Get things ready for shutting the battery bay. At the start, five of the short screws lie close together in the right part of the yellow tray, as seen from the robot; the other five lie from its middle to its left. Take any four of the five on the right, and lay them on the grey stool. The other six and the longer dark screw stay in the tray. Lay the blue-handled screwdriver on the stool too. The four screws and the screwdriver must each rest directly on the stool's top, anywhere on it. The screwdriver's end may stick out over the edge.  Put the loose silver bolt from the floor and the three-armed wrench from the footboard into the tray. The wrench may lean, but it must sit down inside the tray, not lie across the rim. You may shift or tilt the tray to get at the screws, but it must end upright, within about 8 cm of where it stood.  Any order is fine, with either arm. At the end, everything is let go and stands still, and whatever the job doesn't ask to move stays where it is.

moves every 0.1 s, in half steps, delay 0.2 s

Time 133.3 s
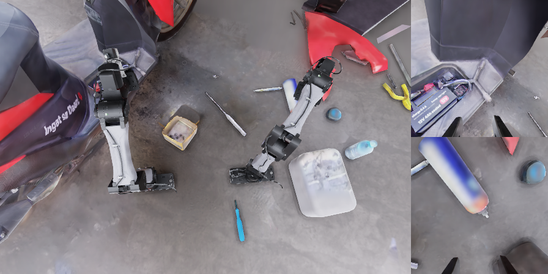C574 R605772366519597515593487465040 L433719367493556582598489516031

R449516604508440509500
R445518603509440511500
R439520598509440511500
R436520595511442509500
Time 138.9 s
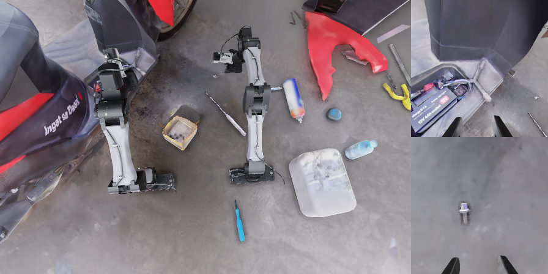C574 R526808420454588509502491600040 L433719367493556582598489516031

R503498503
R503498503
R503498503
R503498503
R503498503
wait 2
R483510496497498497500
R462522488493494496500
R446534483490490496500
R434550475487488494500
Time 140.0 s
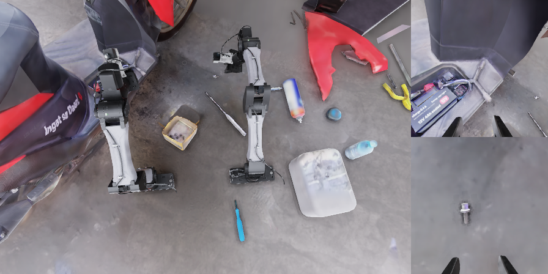C574 R526808421454588509501490600040 L433719367493556582598489516031

R452548476487492494500
R469546481487498494500
R484546488487502494500
R492540491488504492500
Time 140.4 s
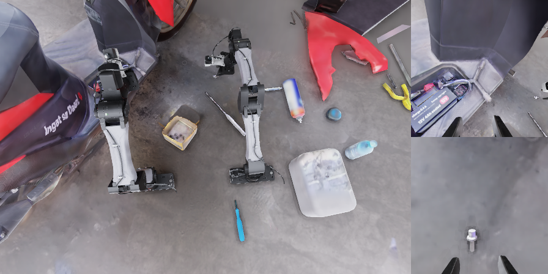C574 R516812418454589503493494600040 L433719367493556582598489516031

R492544491490504494500
R491542489490504494500
R491540489490502494500
R491546489490502494500
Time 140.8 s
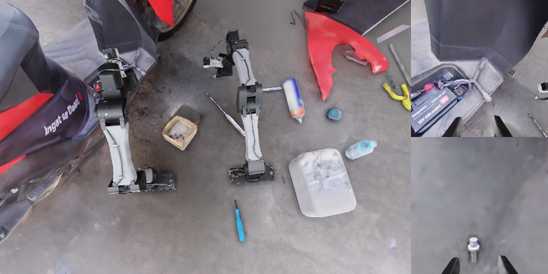C574 R515816418454589501494496600040 L433719367493556582598489516031

R491548492491504492500
R494536495492504493500
R495530496495504493500
R497534497497504495500
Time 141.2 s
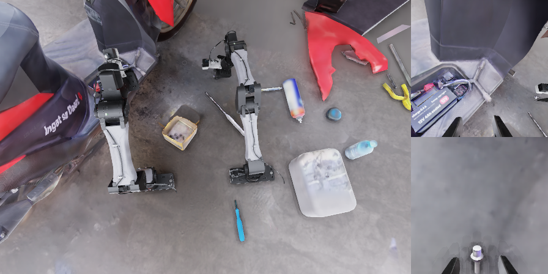C574 R514819417455589498494499600040 L433719367493556582598489516031

R498534499497504495500
R498534499497502495500
R499528502
R499530502
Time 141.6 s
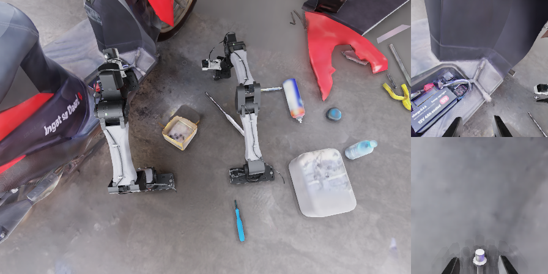C574 R514820416455589497494500600040 L433719367493556582598489516031

R499530502
R499530502
R497530500
R497530500
R498530499
R498526499
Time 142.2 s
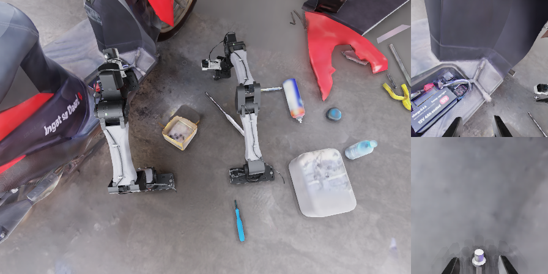C574 R514821417455589498494499600040 L433719367493556582598489516031

R500520500
R500510503
R500506503
R500506503
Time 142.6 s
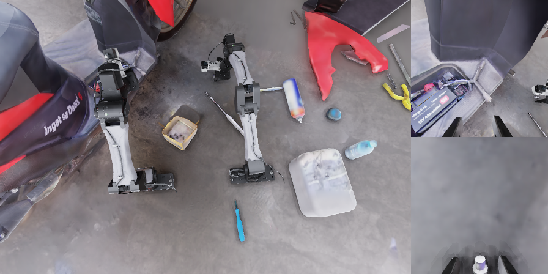C574 R513823416456590497494500600040 L433719367493556582598489516031

R500506503500502500494
R500506503500502500494
R500506500498502499488
R501506498498500499488
R501506498498500499488
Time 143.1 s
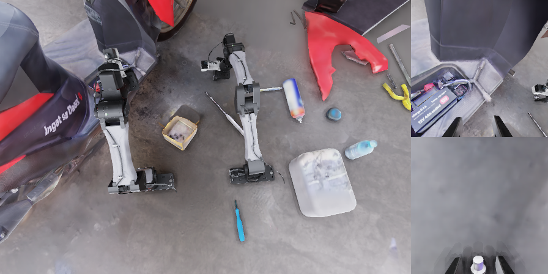C574 R513823417456590498495500600031 L433719367493556582598489516031

R501506498498500499488
R501506498501500498488
R503506500501500498490
R503506500500498497492
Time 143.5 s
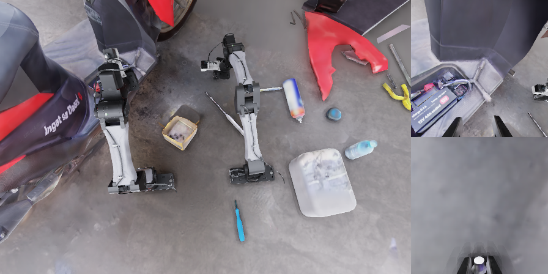C574 R513823416456590497496501600014 L433719367493556582598489516031

R503506497500498497492
R503506500500498497495
R502506501501498498504
R504478495
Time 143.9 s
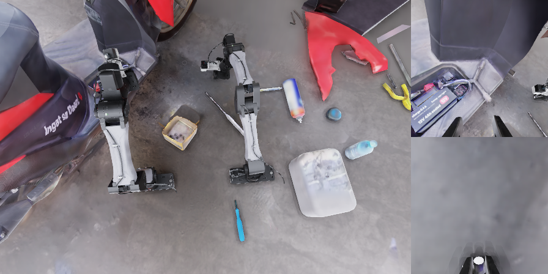C574 R513823416456590497496501600014 L433719367493556582598489516031

R505452488
R500426473501500498500
R494402458500502497500
R485390444501506496500
R476380445504510498500
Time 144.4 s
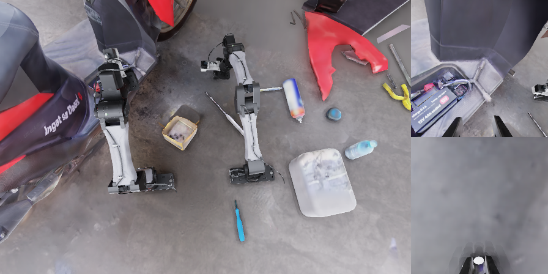C574 R513823414457590495496503600014 L433719367493556582598489516031

R469382444508514499500
R464392453513516501500
R460400452513520501500
R458402453514520499500
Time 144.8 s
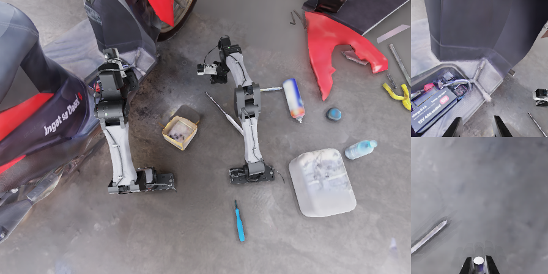C574 R509813403460592493500507600014 L433719367493556582598489516031

R463408463514520502500
R465406461514520502500
R464408459514522502500
R462408449513522501500
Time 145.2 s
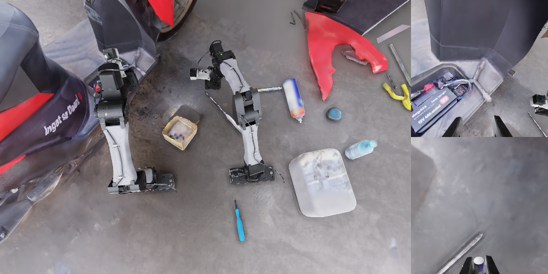C574 R502807393463593495508508599014 L433719367493556582598489516031

R471416464514518502500
R470420461514518502500
R471426457514522502500
R466426441511522502500
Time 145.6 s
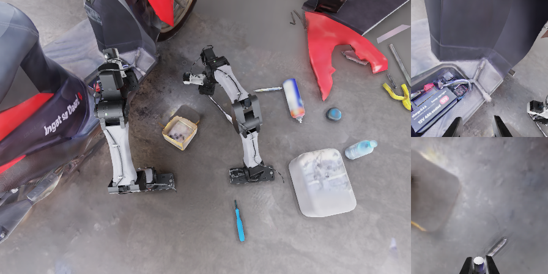C574 R496801385465594499515507599014 L433719367493556582598489516031

R469426457513518503500
R467426458515520505500
R471434454515522505500
R466438439513524503500
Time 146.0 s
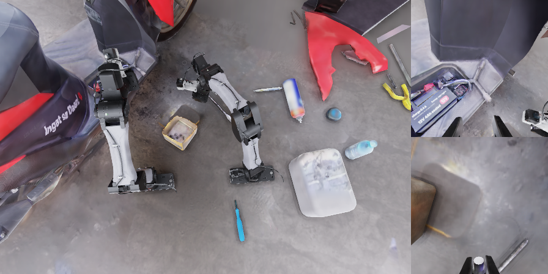C574 R490797375468595501522506597014 L433719367493556582598489516031

R471438454515518505500
R470440458513520506500
R471446457513524506500
R468450443513526503500
